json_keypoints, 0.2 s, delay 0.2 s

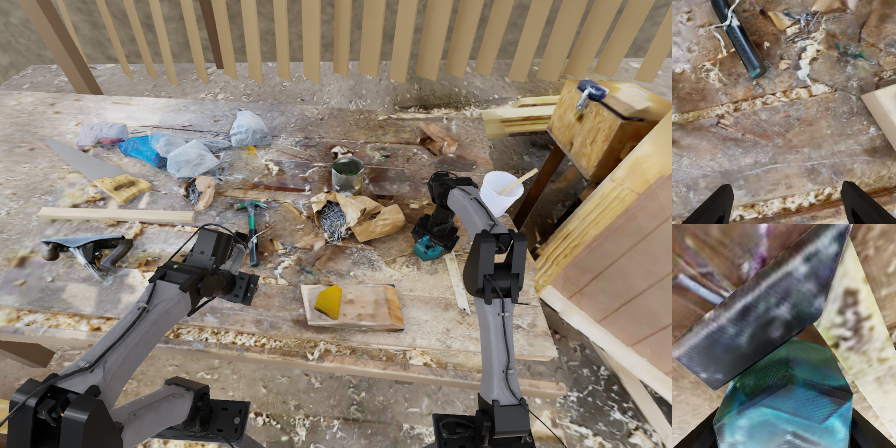R 485 -251 33, -1 1 -100, -52 -85 0, 77. L 269 258 136, 46 -11 -88, -23 -97 0, 78. Camera -104 24 852, 62 1 -78, 5 -100 2
{"right": {"points": [487.1, -251.6, 152.7, 510.7, -209.2, 32.6, 460.0, -292.3, 32.8]}, "left": {"points": [214.3, 271.6, 241.5, 257.9, 210.7, 135.7, 280.7, 306.0, 135.6]}}

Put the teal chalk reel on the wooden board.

{"right": {"points": [476.4, -242.4, 202.2, 498.8, -202.0, 82.3, 451.0, -280.8, 82.2]}, "left": {"points": [214.1, 271.6, 241.3, 257.7, 210.3, 135.6, 280.7, 306.3, 135.5]}}
